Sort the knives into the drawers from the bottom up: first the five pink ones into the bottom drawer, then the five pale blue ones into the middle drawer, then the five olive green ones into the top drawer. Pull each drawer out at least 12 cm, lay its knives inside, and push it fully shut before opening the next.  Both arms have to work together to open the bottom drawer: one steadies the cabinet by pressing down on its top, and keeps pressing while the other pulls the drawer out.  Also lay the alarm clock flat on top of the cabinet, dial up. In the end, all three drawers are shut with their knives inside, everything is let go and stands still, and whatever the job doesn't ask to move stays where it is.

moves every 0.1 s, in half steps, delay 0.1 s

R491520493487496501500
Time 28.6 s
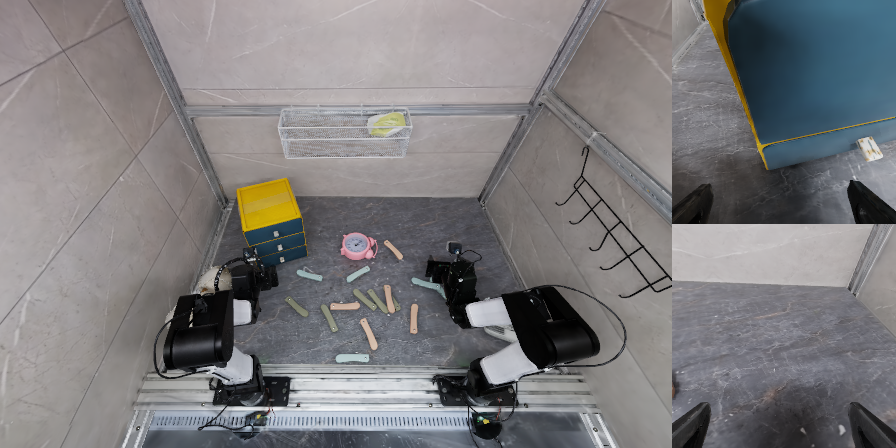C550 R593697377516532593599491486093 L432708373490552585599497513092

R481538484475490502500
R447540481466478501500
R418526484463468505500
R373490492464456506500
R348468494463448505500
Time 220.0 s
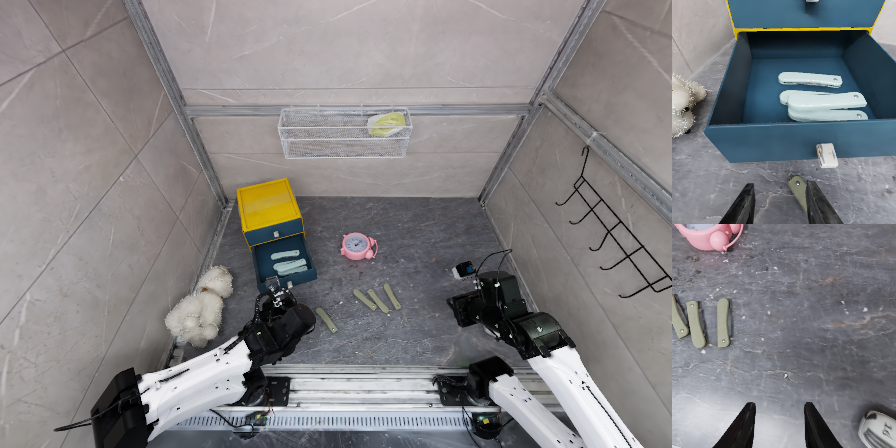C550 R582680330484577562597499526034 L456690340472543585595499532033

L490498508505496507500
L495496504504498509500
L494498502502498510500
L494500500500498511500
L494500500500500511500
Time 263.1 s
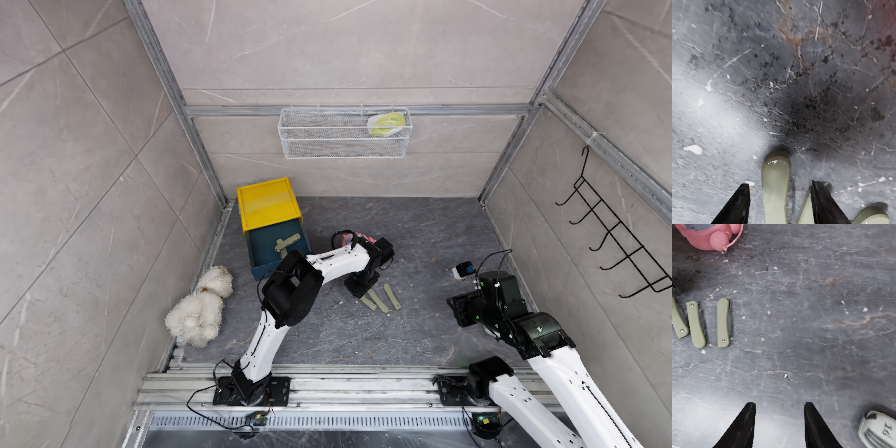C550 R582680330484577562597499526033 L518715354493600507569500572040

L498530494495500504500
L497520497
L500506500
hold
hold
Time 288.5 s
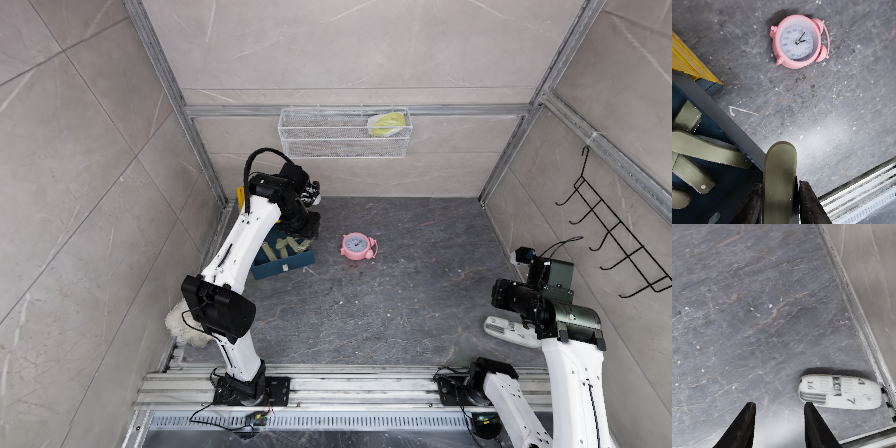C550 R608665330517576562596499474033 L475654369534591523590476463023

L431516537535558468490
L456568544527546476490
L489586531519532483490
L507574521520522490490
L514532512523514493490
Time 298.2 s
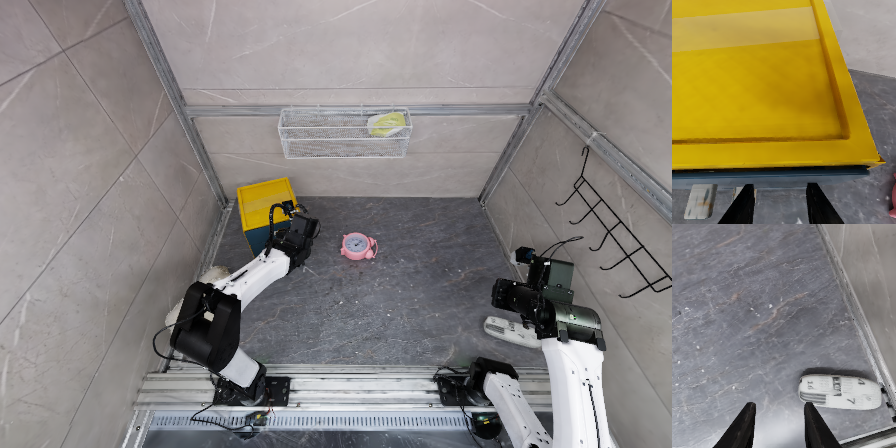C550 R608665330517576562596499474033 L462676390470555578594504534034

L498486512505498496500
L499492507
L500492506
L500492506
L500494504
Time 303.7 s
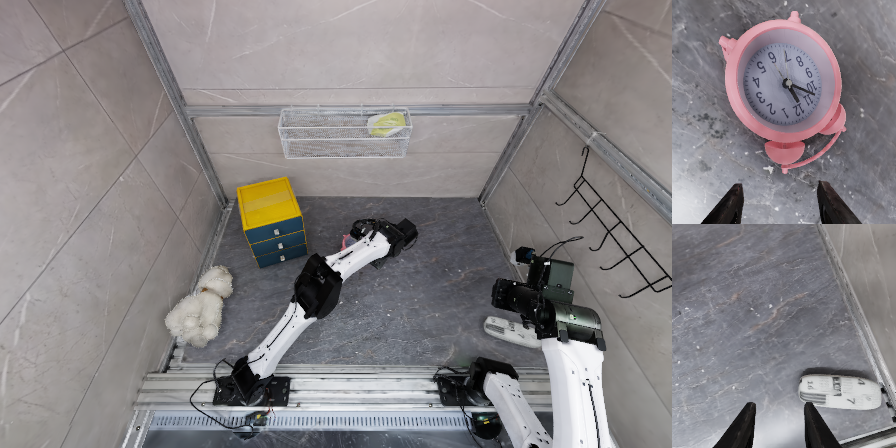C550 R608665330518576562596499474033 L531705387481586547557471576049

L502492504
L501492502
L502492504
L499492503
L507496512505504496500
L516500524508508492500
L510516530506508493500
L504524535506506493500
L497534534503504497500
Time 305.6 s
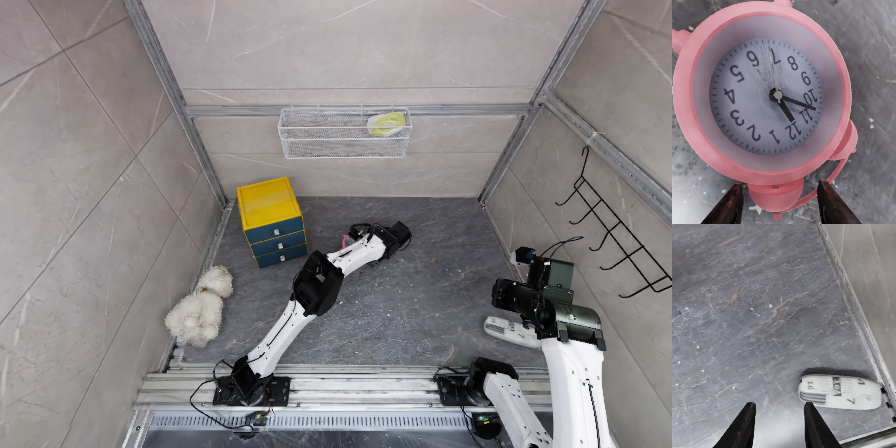C550 R608665330518576562596499474033 L530714393484585550560468574049

L494526507
L494524507
L498514505
L501506502
hold
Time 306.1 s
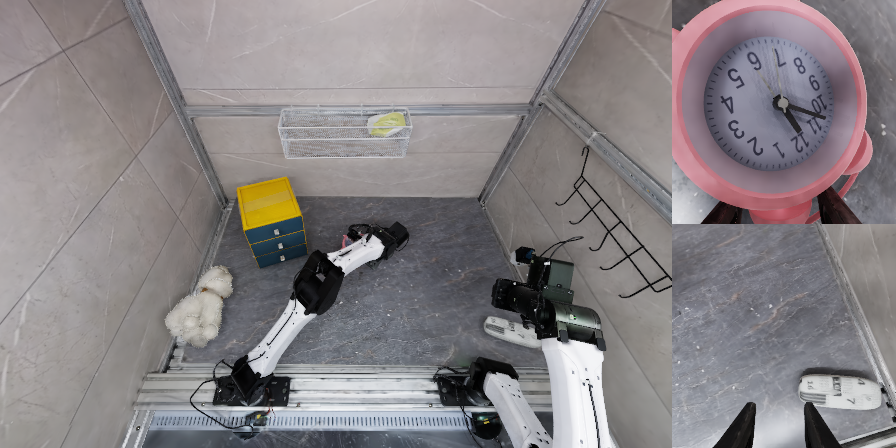C550 R608665330518576562596499474033 L529717394484586548560469574049

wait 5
L503508501
L503512501
L503512501
L503512501
L503512501500500500481
L503512501500500500481
L500510500500500500490
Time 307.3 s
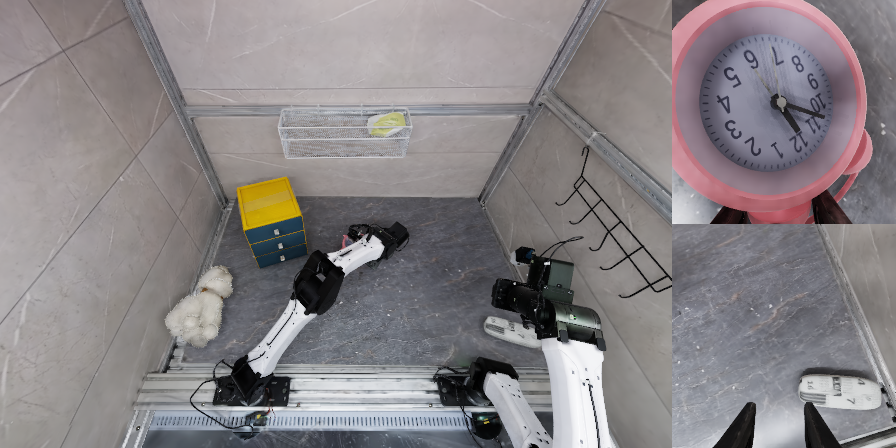C550 R608665330518576562596499474033 L530717394484586549560469574038

L499508498498500501493
L499508498498500501493
L499508498498500501493
L499508498498500501463
L499508498
L499506498
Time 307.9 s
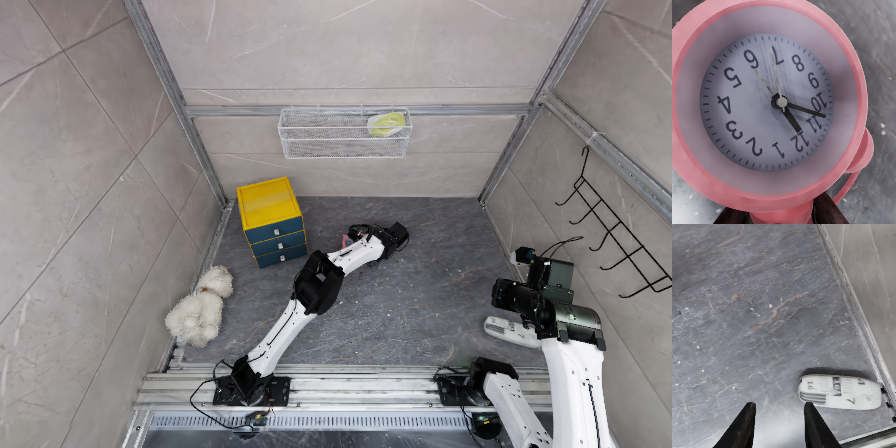C550 R608665330518576562596499474033 L530717394484586549560469574038

L499506498
L499506498
L499506498
L499506498
L499508498
L499506498
L499508498
L499506498
L499506498
L499506498
L499506498
L499506498
L496504495497500503490
L492500492495500504490
L491486489495500504490
L488472488494500507490
L486448482495500504490
L485422480
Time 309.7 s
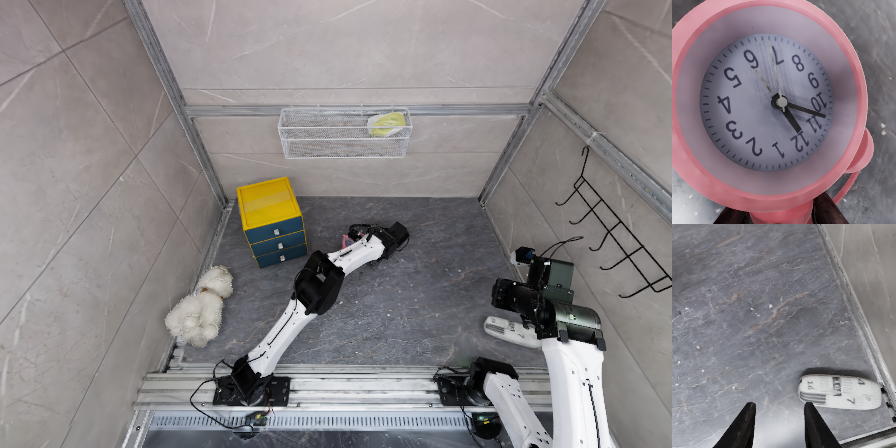C550 R608665330518576562596499474033 L530717394484586548560470574038

L482404477500500500490
L480384473
L482380477505500496490
L483378481508498494490
L490382491512498493490
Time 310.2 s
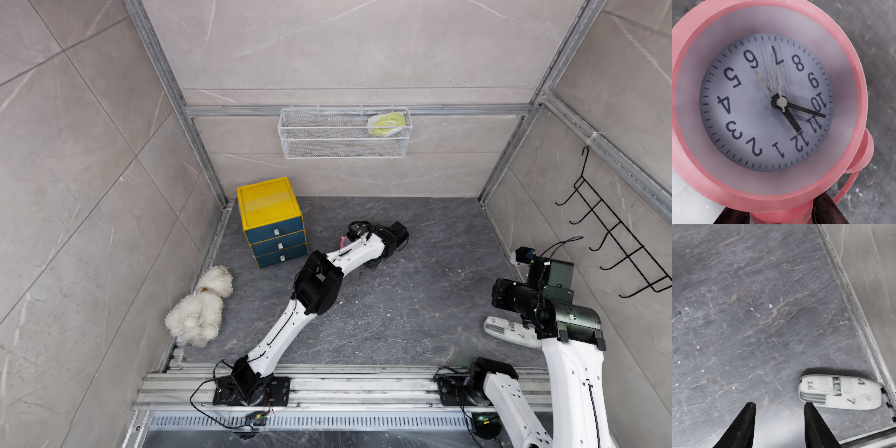C550 R608665330518576562596499474033 L527715390481588543561476575038

L494390496515498494490
L495400498515498494490
L495404498515498494490
L494404500515498494490
L497400503515498494490
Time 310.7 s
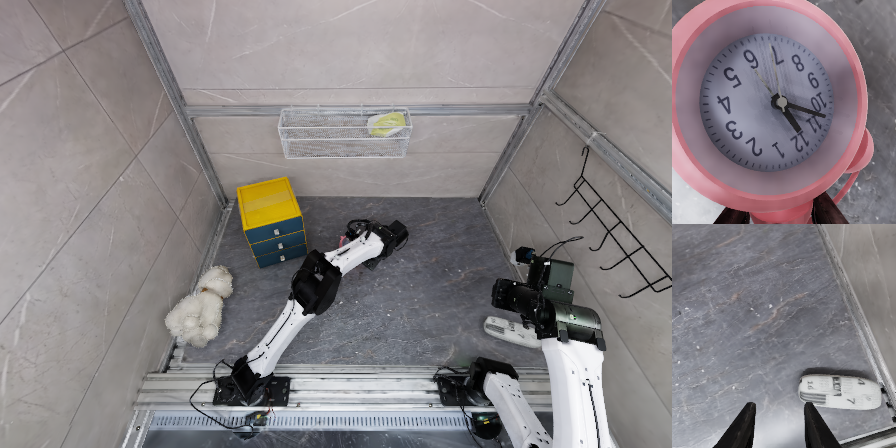C550 R608665330518576562596499474033 L526714389481589542562477575038

L496402506516498491490
L499416507515498494490
L499438507513498495490
L498468505508498499490
L501494502
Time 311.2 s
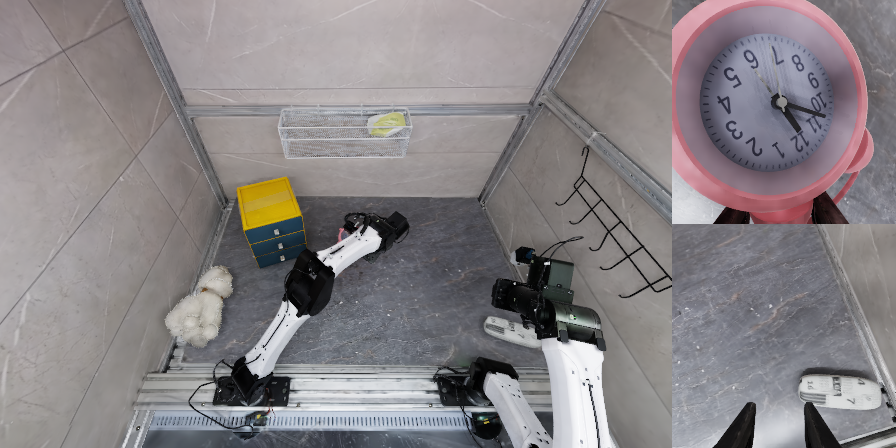C550 R608665330518576562596499474033 L526700390484586548559469574038

L502506499
L504506500
L504506500
L503506501
L503508501
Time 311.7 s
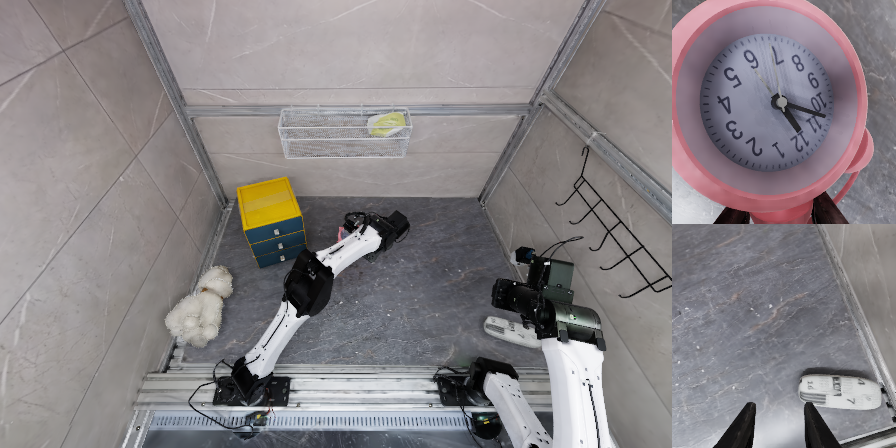C550 R608665330518576562596499474033 L526700390484586549559469574038

L503508501
L503508501
L503508501
L500510500
L500510500
L500510500
L501498497498508501490
L501486493496516502490
L495466483495528504490
L488444470493538505490
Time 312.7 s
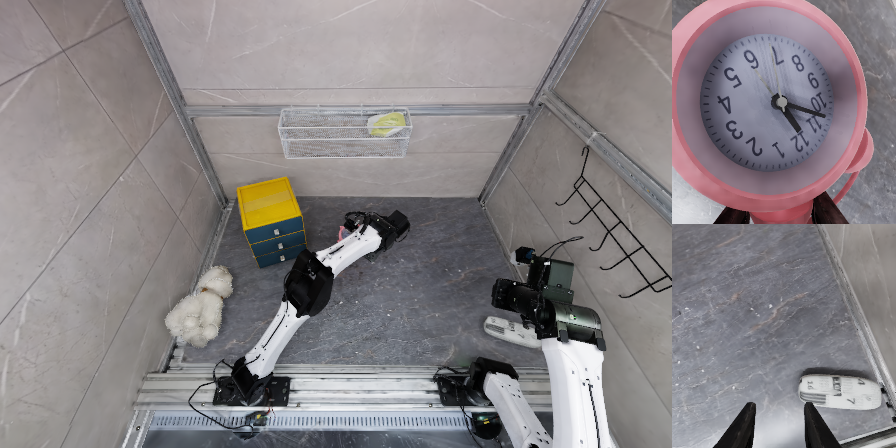C550 R608665330518576562596499474033 L526700390484586549562470573038

L474402459492546501490
L468360455494550496490
L456338457495550493490
L442342459492548497490
L425362464489544500490
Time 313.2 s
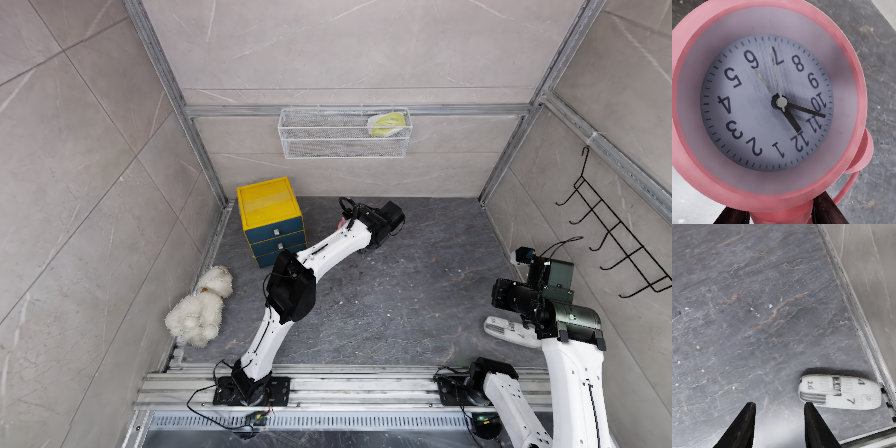C550 R608665330518576562596499474033 L521679383497587549580473554038

L419376466488542503490
L418378473493540499490
L418374480495538493490
L410380492501534491490
L403390501504530490490
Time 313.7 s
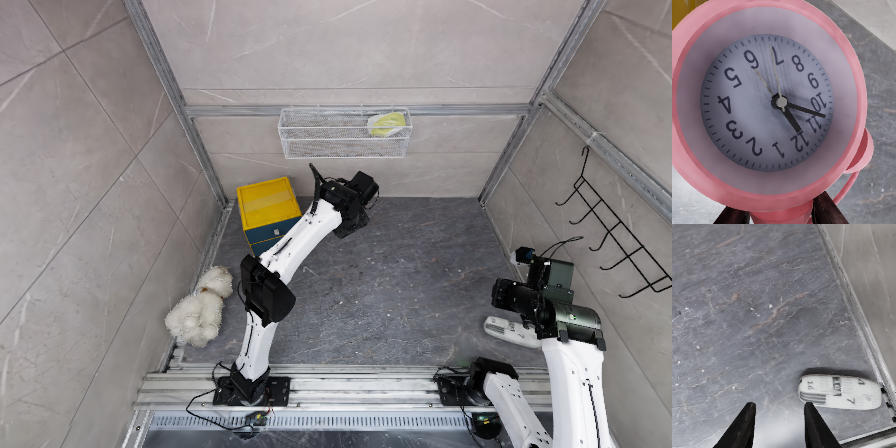C550 R608665330518576562596499474033 L505658383504588546588475540038

L385418511504522490490
L376436519504518490490
L363454529505510491490
L354466534503506492490
L357474542508504492490
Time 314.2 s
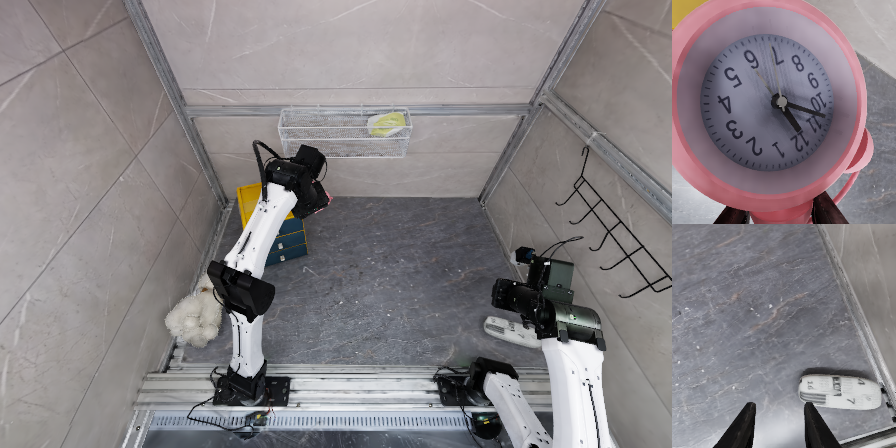C550 R608665330518576562596499474033 L479649390506588547588473540038

L362478548510502492490
L389484561518504491490
L412492575525504492490
L453526558518508492490
L478556541510510494490
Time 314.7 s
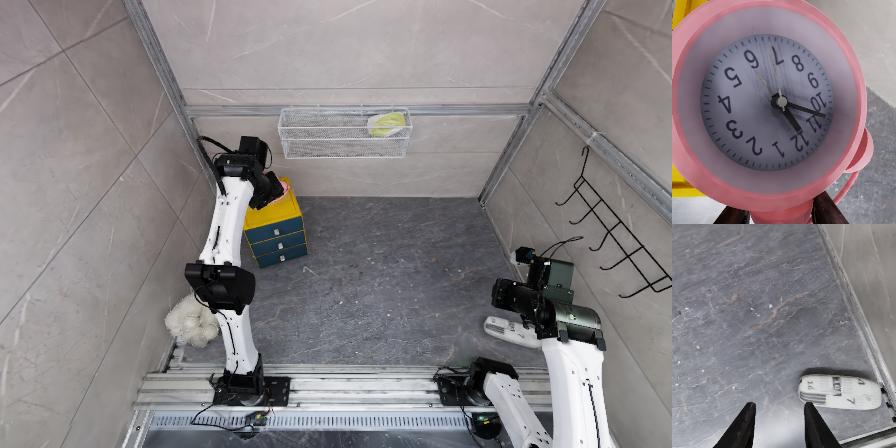C550 R608665330518576562596499474033 L447650400501586551583471548038

L501560517503510492490
L508528503510510492490
L508502494510508494490
L509508490506508493490
L508506492501508493490
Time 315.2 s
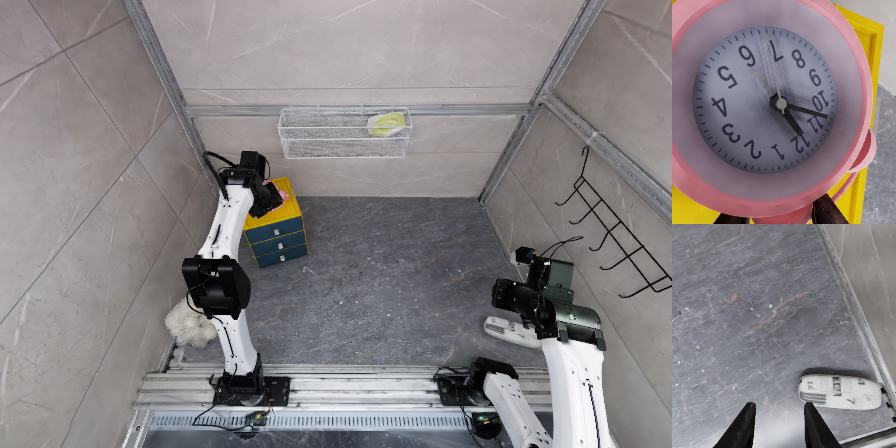C550 R608665330518576562596499474033 L447661401502587549584471546038

L507506491501508493490
L507506491499508492490
L508506492499506492490
L507506491499506492490
L507506491499506492490
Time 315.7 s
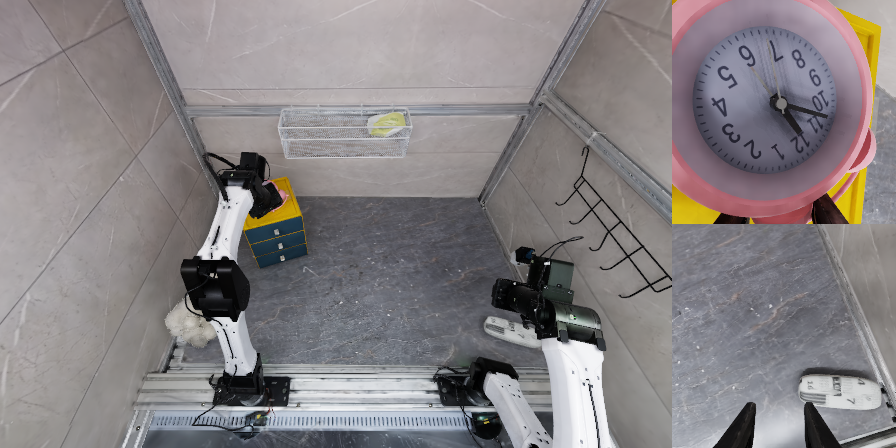C550 R608665330518576562596499474033 L447661401503587550584471546038

L505506491498506494490
L506506493496504495490
L506506493
L506506493
L506506493
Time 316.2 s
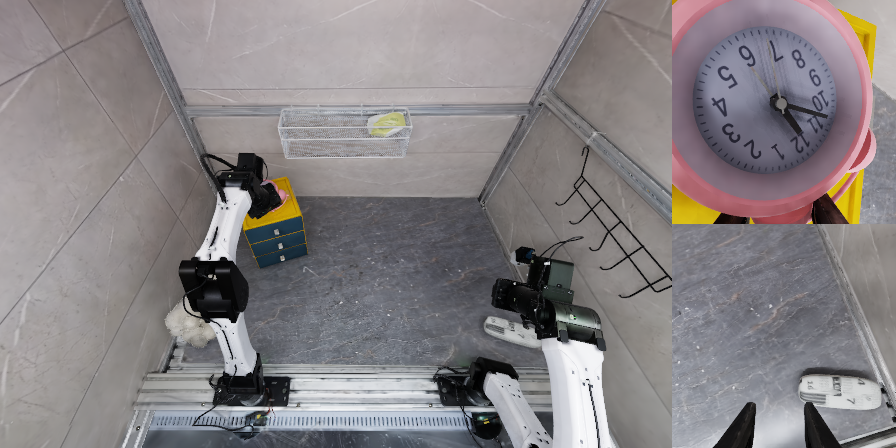C550 R608665330518576562596499474033 L447661401505586551584469544038

L506506493
L506506493
L506506493
L504506494
L502506495
L502504495
L500504496
L500504496
L500504496
L501504497
L500504496
L499504498
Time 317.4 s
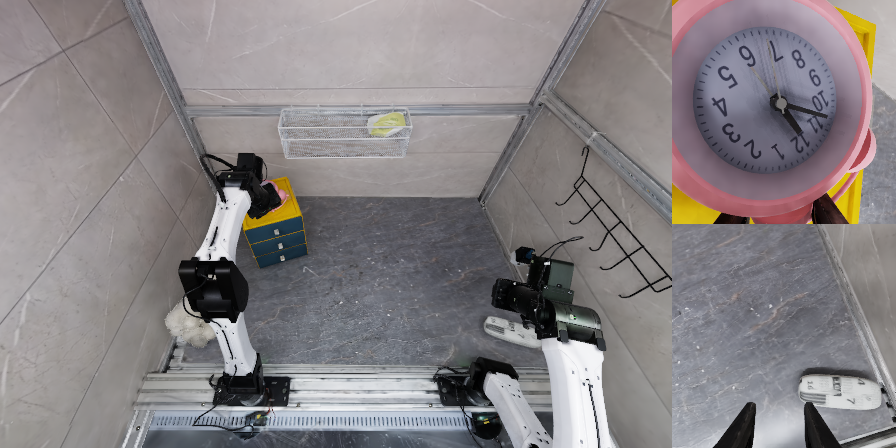C550 R608665330518576562596499474033 L447661401506586551584468544038

L499504498
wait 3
L497502499500500500515
L499502498500500500515
L499500498500500500514
L494504496
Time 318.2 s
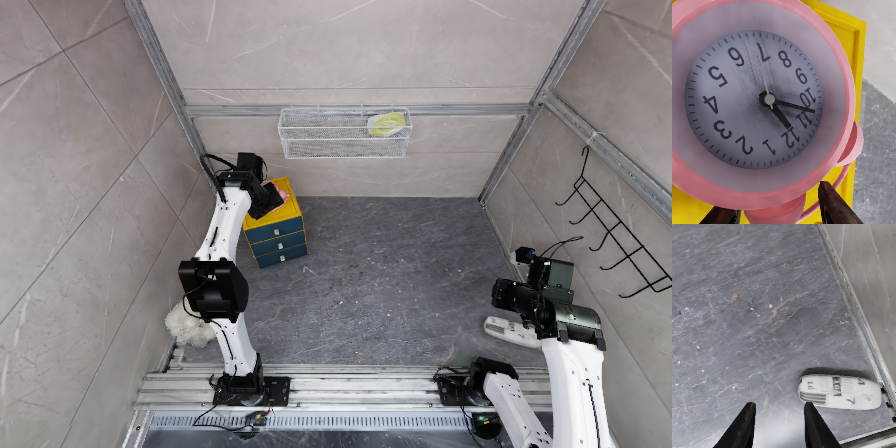C550 R608665330518576562596499474033 L448660401509585551584466542051

L491504489493498505500
L489506479490498506500
L486492471490498506500
L481476471492498508500
L475448471499494513500
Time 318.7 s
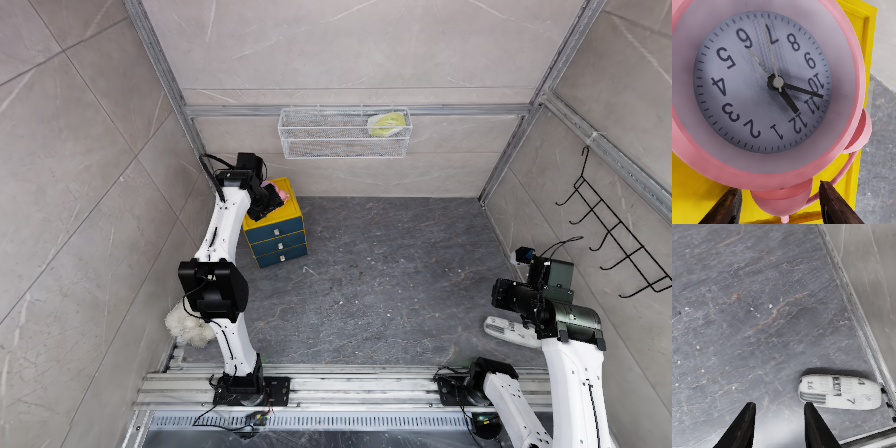C550 R608665330518576562596499474033 L448660397509588546584469544051

L470422480513492521500
L480400482528492532500
L491392473538492540500
L516390455544498544500
L531392444547500546500
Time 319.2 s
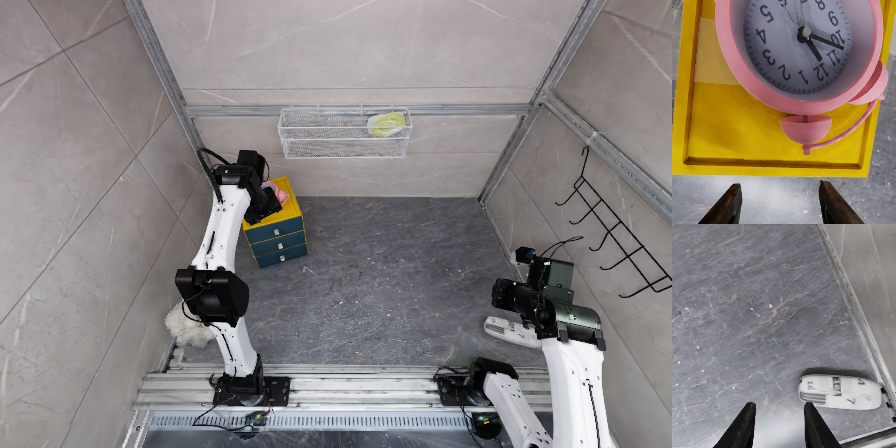C550 R608665330518576562596499474033 L450653384496591542588483544051

L531412455547502539500
L529430475543502532500
L516446498538498523500
L511450515537496515500
L499448529535494507500
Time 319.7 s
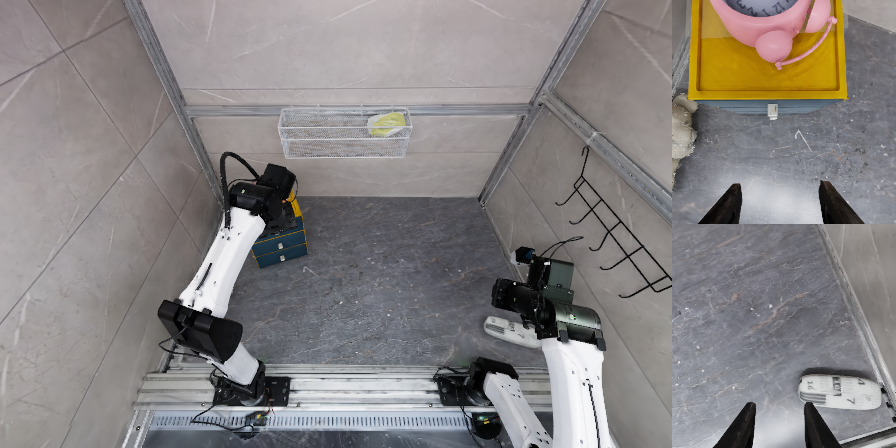C550 R608665330518576562596499474033 L458649371485586549594497534051

L494446533536492503500
L491440536536492498500
L493442535536492498500
L494442533534494499500
L494444533533494497500
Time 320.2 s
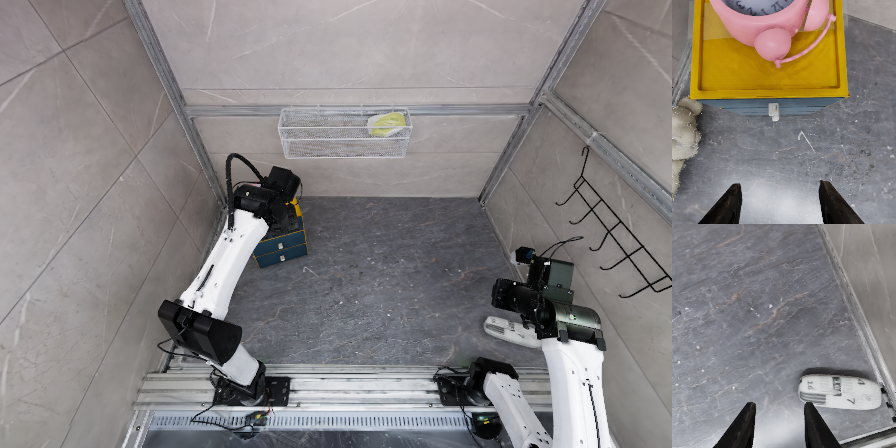C550 R608665330518576562596499474033 L458648371482584550594500534051

L496448532532494498500
L501460530524496496500
L504476526518498497500
L507486521512500497500
L506492515506500498500
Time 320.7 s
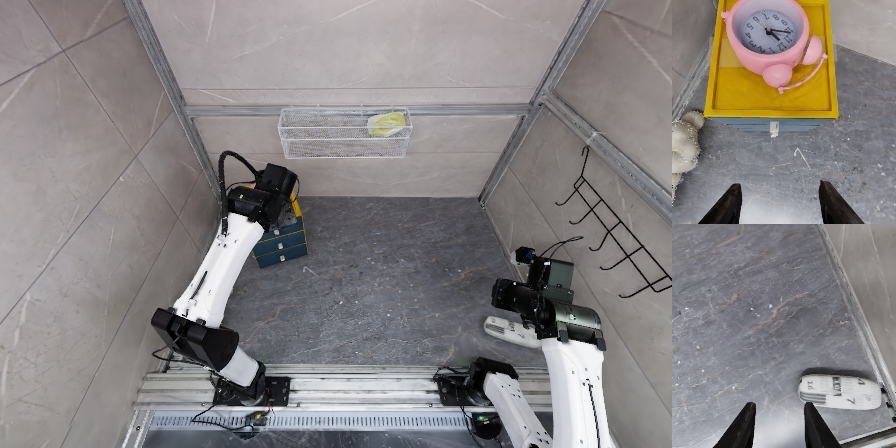C550 R608665330518576562596499474033 L457642374481578560593495536052

L505498507
L503502503
L503502503
hold
hold
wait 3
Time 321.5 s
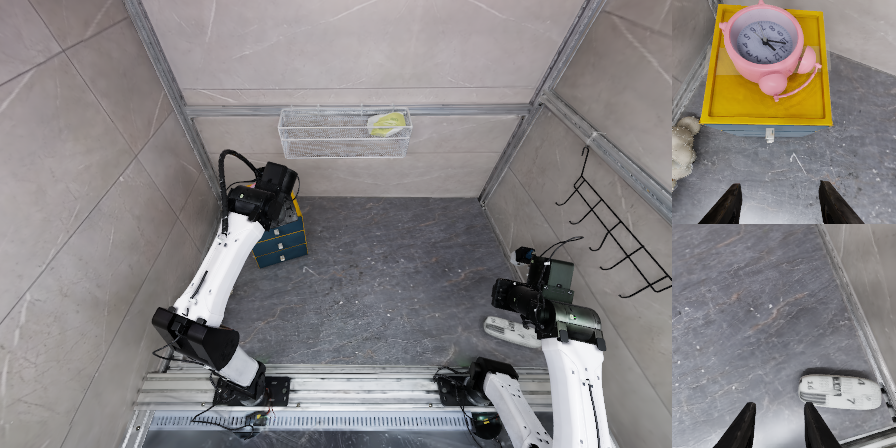C550 R608665330518576562596499474033 L458641375481577561593494536052

hold
hold
hold
L500502496
L501502497
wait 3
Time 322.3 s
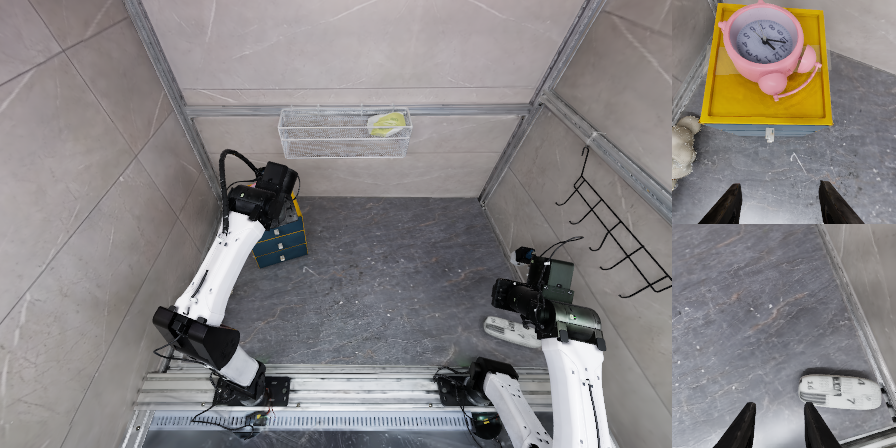C550 R608665330518576562596499474033 L458642375481577561593494536052

hold
hold
hold
hold
hold
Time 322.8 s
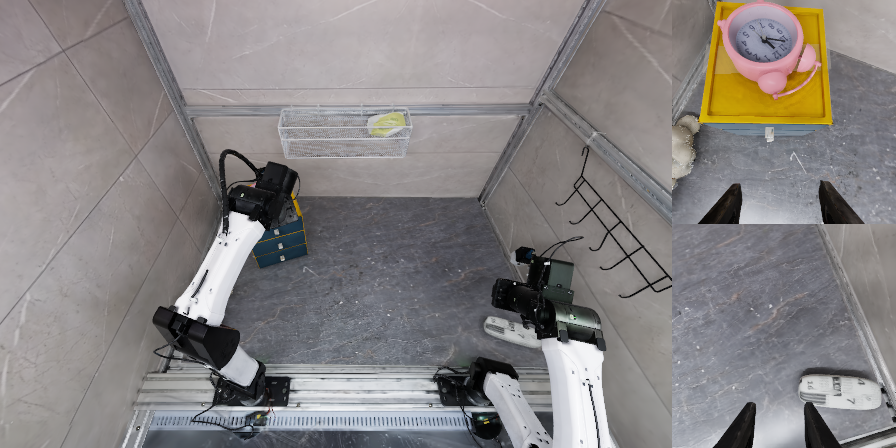C550 R608665330518576562596499474033 L458642375481577561593494536052

done
